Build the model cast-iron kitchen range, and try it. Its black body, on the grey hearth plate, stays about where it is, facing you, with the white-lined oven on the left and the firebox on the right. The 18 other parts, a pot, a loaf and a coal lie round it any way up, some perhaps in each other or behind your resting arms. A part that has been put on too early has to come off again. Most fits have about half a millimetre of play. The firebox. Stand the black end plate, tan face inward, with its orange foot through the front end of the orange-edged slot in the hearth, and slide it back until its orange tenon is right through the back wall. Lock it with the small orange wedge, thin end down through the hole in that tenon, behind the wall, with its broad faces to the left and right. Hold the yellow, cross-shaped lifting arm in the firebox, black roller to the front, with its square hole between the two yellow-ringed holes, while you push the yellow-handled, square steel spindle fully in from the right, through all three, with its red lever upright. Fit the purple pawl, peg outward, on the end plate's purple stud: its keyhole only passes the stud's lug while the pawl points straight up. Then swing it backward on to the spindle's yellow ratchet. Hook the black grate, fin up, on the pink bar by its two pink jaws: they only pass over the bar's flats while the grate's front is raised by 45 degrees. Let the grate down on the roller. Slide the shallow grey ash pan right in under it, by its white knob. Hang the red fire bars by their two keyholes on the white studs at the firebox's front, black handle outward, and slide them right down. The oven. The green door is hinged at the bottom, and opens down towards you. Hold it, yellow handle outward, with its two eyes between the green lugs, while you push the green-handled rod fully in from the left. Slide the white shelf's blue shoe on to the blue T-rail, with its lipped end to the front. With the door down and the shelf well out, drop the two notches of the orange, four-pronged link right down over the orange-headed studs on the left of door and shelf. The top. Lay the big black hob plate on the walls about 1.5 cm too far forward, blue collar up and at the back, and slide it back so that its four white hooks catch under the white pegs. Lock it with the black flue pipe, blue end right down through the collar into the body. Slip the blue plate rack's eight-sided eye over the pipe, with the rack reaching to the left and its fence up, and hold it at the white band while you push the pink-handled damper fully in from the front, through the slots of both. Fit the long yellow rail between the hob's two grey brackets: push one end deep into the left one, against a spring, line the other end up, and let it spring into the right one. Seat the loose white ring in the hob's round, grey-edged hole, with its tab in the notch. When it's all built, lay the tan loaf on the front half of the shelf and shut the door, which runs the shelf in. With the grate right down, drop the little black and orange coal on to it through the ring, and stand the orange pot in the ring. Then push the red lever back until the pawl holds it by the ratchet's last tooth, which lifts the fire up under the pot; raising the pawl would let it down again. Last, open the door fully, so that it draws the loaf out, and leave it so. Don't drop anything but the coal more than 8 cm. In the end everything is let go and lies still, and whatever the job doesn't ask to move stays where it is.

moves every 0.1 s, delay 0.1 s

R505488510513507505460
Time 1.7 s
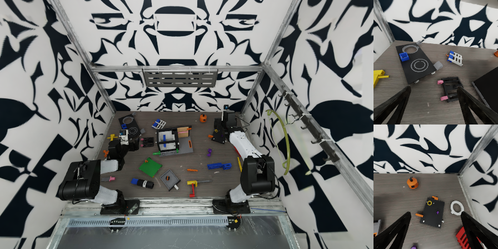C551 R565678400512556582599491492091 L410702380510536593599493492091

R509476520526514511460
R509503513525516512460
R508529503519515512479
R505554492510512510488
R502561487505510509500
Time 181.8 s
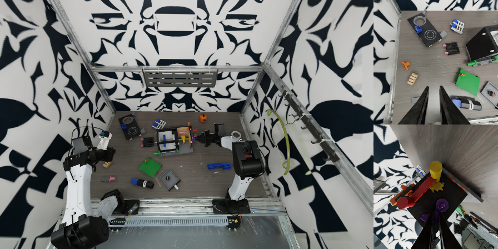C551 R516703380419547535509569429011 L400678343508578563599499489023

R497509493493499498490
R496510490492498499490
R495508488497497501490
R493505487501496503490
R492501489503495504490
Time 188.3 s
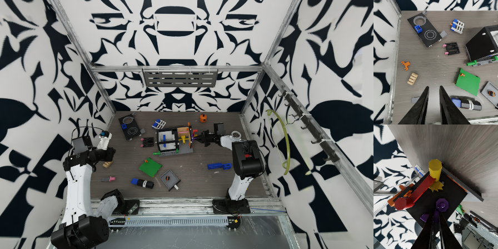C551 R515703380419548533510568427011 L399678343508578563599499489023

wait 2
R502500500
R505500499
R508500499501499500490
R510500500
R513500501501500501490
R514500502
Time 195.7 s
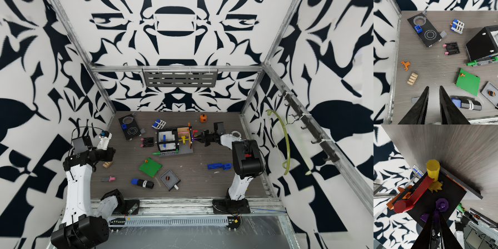C551 R515703379419549531510564424011 L399678343508578563599499489023

R495497497503499502490
R495498496503498502490
R495498496503498502490
R495498497503498502490
R495498497503498502490
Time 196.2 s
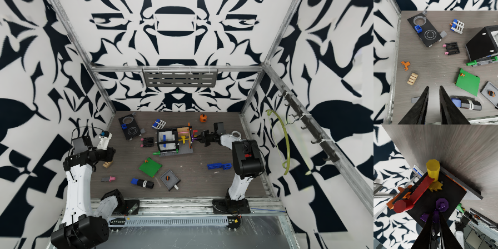C551 R515703379419549531510564424011 L399678343508578563599499489023

R495498497503498502490
R495498497503498502490
R495498497503498502490
R495497497503498502490
R495498497503498502490
R496499497500499501490
R500500500500500500490
hold
R501500500
R501500500
R502500501
R503500501
R504500502
R505500502
R505500503
R506500504
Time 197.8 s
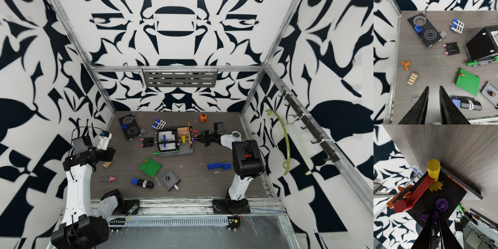C551 R515703379419549531510565425011 L399678343508578563599499489023

R506500504
R507500505
R507500506
R507501506
R507501506
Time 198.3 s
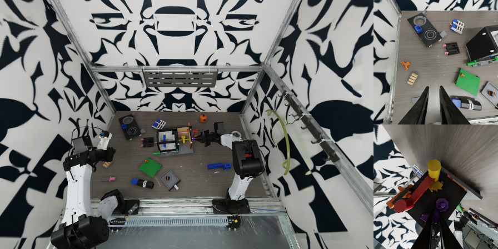C551 R516703379418549530511565425011 L399678343508578563599499489023

R507501506
R507500506
R506504505499502500490
R505507503498503499490
R506505505501504498490
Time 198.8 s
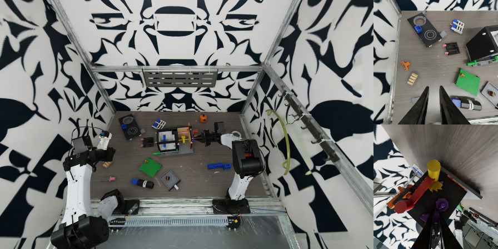C551 R516703379418549529511564424011 L399678343508578563599499489023

R507503507504504499490
R506498509506504500490
R506493511508504500490
R503489511504502501490
R500486510501501501490
R499487507500500502490
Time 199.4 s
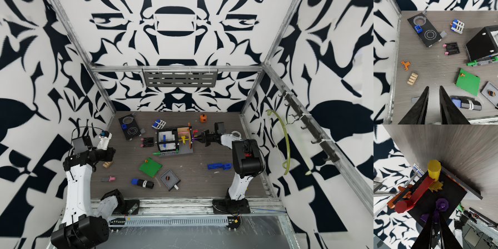C551 R516703379417548529510565424011 L399678343508578563599499489023

R498487504500500502490
R498491500503499503490
R498494496504499504490
R498499494502500503490
R499504492500500502490
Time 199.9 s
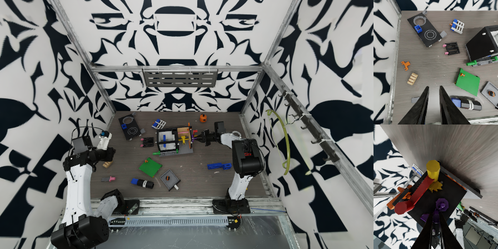C551 R516703379417548528510563423011 L399678343508578563599499489023

R501506493494501499490
R502509494490502496490
R502503499493502497490
R503497505498502498490
R503497504
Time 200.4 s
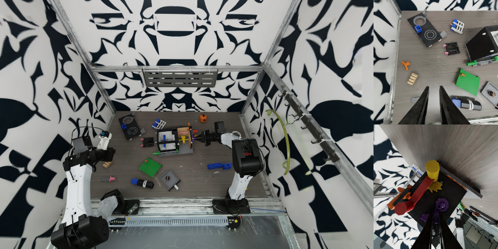C551 R516703379417548528510562422011 L399678343508578563599499489023

R503498504
R503498503
R503498503
R503498503
R503498503
R503498503
R503498503
R501499503502502499490
R500499502504503498490
R498499502504503498490
R500500500500500500490
hold
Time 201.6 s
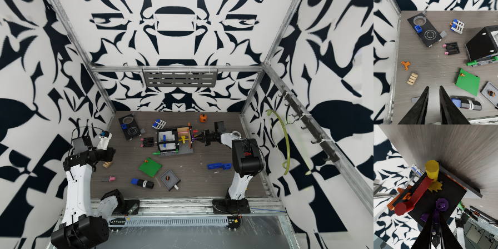C551 R516703379417548528510562422011 L399678343508578563599499489023

hold
hold
hold
R503500500
R506500500501500499490
R508501500
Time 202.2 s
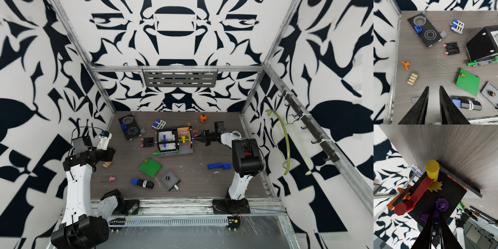C551 R516703379417548527510562422011 L399678343508578563599499489023

R511500501502501499490
R513500502
R513500501
R515500502501503499490
R518500502501504499490
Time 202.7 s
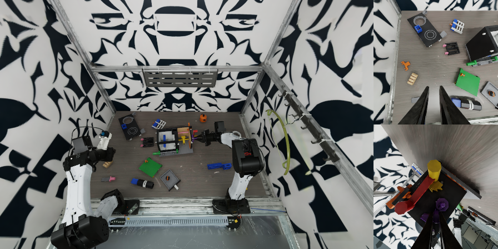C551 R516703379417548527512564424011 L399678343508578563599499489023

R518500502500504499490
R518500502500504499490
R500500500500500500490
hold
hold
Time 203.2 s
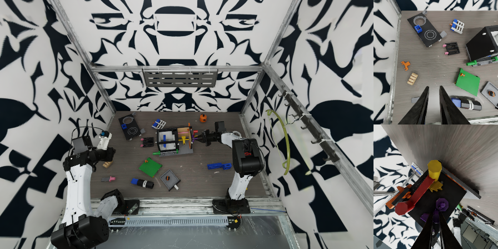C551 R516703379416548527513564424011 L399678343508578563599499489023

R503500501
R502502498495502499490
R500502496491503499490
R499502496491503499490
R499502497491504499490
R499501498491504499490
R497500499493503499490
R495498499495502499490
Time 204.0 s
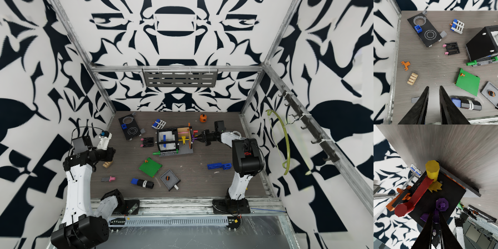C551 R516703379417550526511560421011 L399678343508578563599499489023

R493498498496501500490
R491498498
R492498498
R492498498
R500500500500500500490
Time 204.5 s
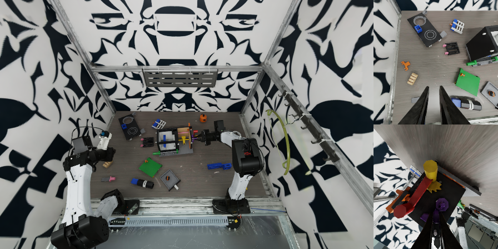C551 R516703379418551525511557419011 L399678343508578563599499489023

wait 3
R499503499499501499490
R498506499498501498490
R500503501500502499490
R501501503503502499490
R500497504505501500490
R499492506507501501490
R496489505504500502490
R493486504500499503490
R492487501499498503490
R491487498498497504490
R491491494501497504490
R492494490503497505490
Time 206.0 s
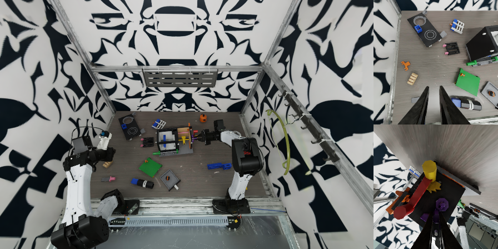C551 R516703379418552524511555417011 L399678343508578563599499489023

R493499488501498504490
R493503486498498502490
R495506488493499500490
R497509490489500498490
R497502495493500499490
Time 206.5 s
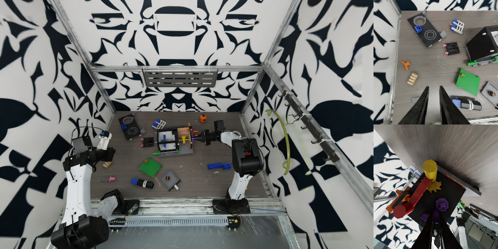C551 R516703379418551525510557419011 L399678343508578563599499489023

R497497499497500500490
R497497499
R497497499
R497497499
R497497499
R497497499
R497497499
R497497499
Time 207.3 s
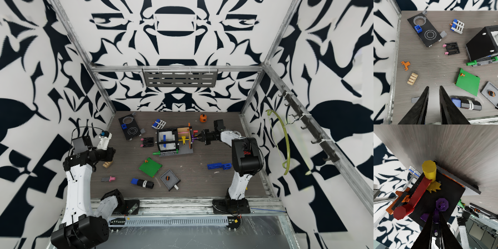C551 R516703379418552524511555417011 L399678343508578563599499489023

R497498499
R497498499
R495498499501500501490
R494498498503500501490
R492499497503500501490
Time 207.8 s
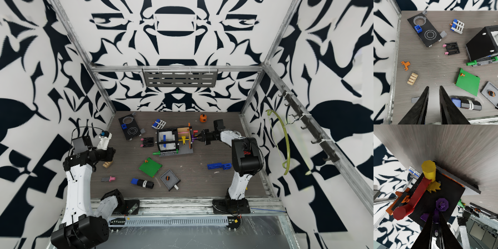C551 R516703379418552524510554416011 L399678343508578563599499489023

R491499497503499500490
R500500500500500500490
hold
R500500500
hold
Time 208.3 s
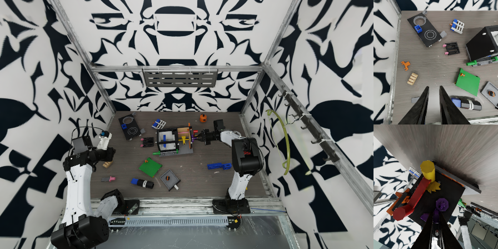C551 R516703379418552524509553416011 L399678343508578563599499489023

R500503499502499499490
R499506498504499498490
R499507496501499498490
R499509494498499498490
R498508491497498499490
R496508489496497499490
R495504488500497501490
R494501488504496503490
R494496490506496504490
R494492493507496505490
R494489497504496504490
R495486501502496504490
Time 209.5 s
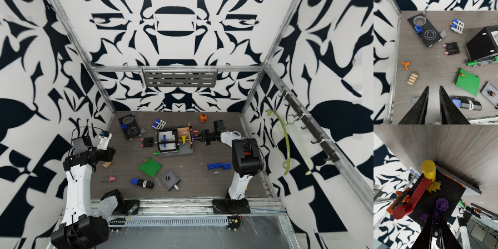C551 R516703379418551525509555417011 L399678343508578563599499489023

R496486504503497503490
R497487507505498502490
R498490508510499502490
R500493507513499501490
R500493507514499501490
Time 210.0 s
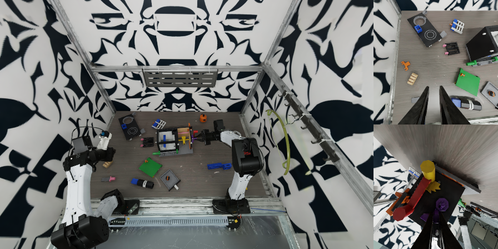C551 R516703379418552524509553416011 L399678343508578563599499489023

R499494505512499501490
R498495502509498501490
R497496500507498502490
R496497497506497502490
R496497497506497502490
R496497498506497502490
R496497498506497502490
R496497498506497502490
R496497498506497502490
R496497497506497502490
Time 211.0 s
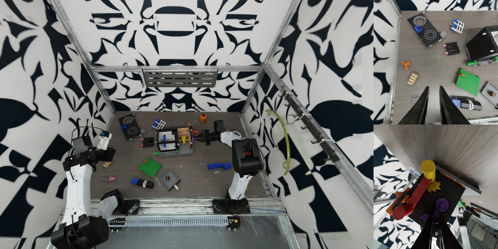C551 R516703379418552525509555417011 L399678343508578563599499489023

R496497498506498502490
R496497498505498502490
R496497498505497501490
R496499498502498500490
R497500498500499500490
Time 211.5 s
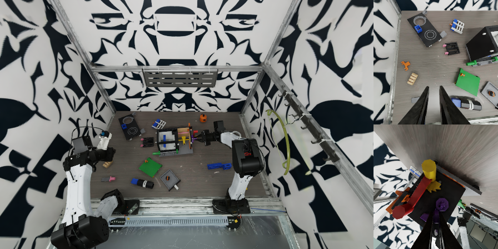C551 R516703379418551526509556418011 L399678343508578563599499489023

R496499499
R495498500
R493498500
R500500500500500500490
hold
R501500500
R501500501
R502500501
R503500502
R504500502
R504500503
R504500504
R505500505
R505500506
R505500507
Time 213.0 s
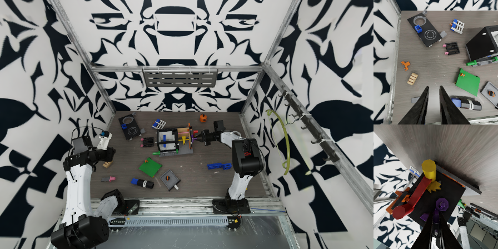C551 R516703379418551525509555417011 L399678343508578563599499489023

R505500506
R505500506
R505500506
R505500506
R505500506
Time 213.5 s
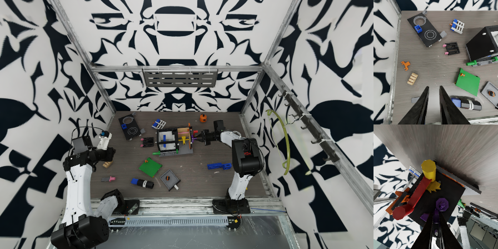C551 R516703379418552524510555417011 L399678343508578563599499489023

R505500506
R504500505
R504500505
R503500505
R503500505
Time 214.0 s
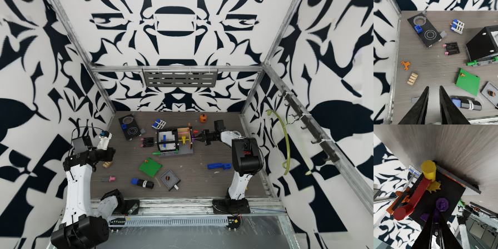C551 R516703379417550523510555417011 L399678343508578563599499489023

R504504503
R506508502501502497490
R506506504504502498490
R506505505507502498490
R505500508509502499490
R504495511510502499490
R501491511507501499490
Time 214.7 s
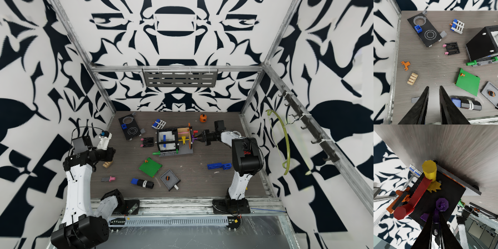C551 R516703379416549524510556418011 L399678343508578563599499489023

R499488511504500500490
R497487509503500501490
R496486506503499502490
R496488502506499503490
R497491499508499503490
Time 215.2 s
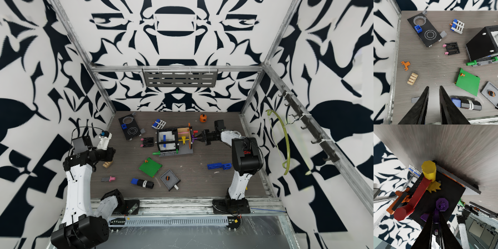C551 R516703379416550523510555417011 L399678343508578563599499489023

R498495496505499503490
R499500494503500502490
R500503494497500499490
R501507494492501496490
R501506494492501496490
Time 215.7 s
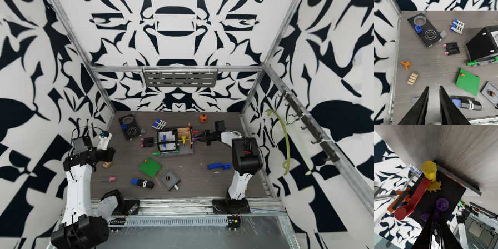C551 R516703379415548523509556418011 L399678343508578563599499489023

R501502499496502497490
R502497504501502498490
R502497504501502498490
R502497504501502498490
R502497504501502498490
R502497504501502498490
R502497504501502498490
R502497504501502498490
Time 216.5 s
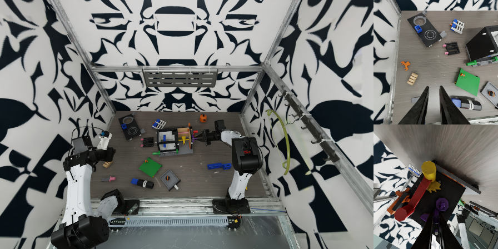C551 R516703379416549522510554417011 L399678343508578563599499489023

R502498504501502498490
R502498504
R502498503
R500498503503502499490
R498499502505502498490
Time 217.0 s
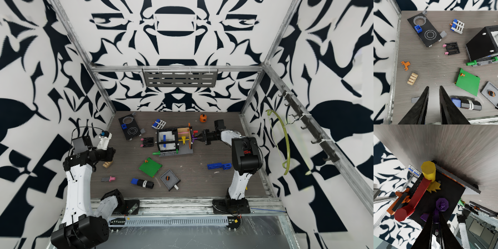C551 R516703379416550522510554416011 L399678343508578563599499489023

R496499502506502498490
R495499502506501498490
R496499502506501499490
R500500500500500500490
hold
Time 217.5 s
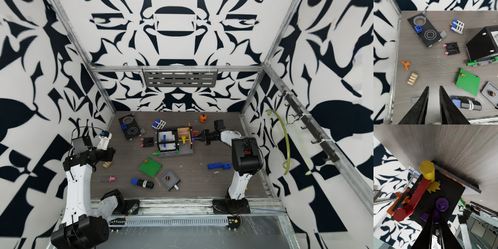C551 R516703379417551523509553416011 L399678343508578563599499489023

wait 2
R502500500
R505500500503499500490
R508500499503499500490
R509500499504499499490
R511500499504500499490
R512500499
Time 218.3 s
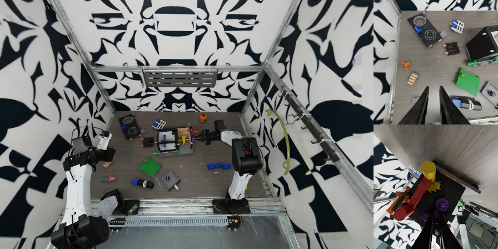C551 R516703379417550523510554417011 L399678343508578563599499489023

R515500500
R517500500502502499490
R518500500502503500490
R500500500500500500490
hold
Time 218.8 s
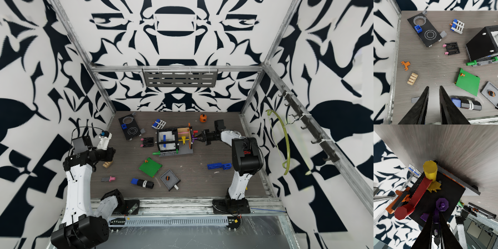C551 R516703379417550523512556418011 L399678343508578563599499489023

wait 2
R500503496498500500490
R498507493496499500490
R497509491495499499490
R497511489494499499490
R497513487492499499490
R497515485491499499490
R496517483490498499490
R495518481489498499490
R495518482489498499490
R495518482489498499490
R496518482489498499490
R495518482489498499490
R496518482489498499490
R496517483490498499490
R496517483490498499490
R496517484490498499490
R497516484491498499490
R497516484491498499490
R497516484491499499490
R498511490495499499490
R499506496498500500490
R499506496
R499506496
R499507496
R499507496
R499506496
R499507496
R499506496
R499506496
R499506496
R499506496
R499506496
R499500499501499501490
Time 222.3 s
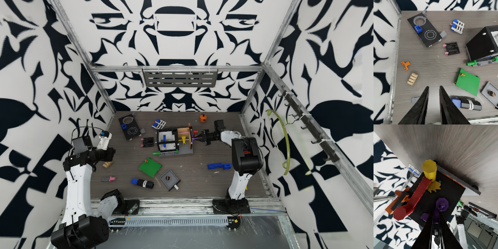C551 R516703379416550523511556418011 L399678343508578563599499489023

R498494502503498502490
R498494502503498502490
R498494502503498502490
R498494502503498502490
R498494502503498502490
R498494502503499502490
R498494502503499502490
R498494502503499502490
R499495501502499502490
R499495501
R499495501
R499495501
R499496500505499502490
R499496499507499502490
R499496499510499502490
R499495499511499502490
R499495498512499501490
R498495498512499501490
